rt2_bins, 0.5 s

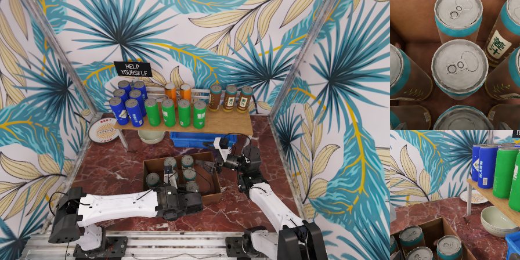R 284 -100 278, 34 94 -1, 94 -34 -2, 85. L 184 25 164, 67 13 -73, 16 -99 -3, 70. Camera -98 -59 896, 63 -2 -78, 0 -100 2

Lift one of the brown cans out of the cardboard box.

0 128 128 128 128 127 128 22 128 128 128 128 128 128 64
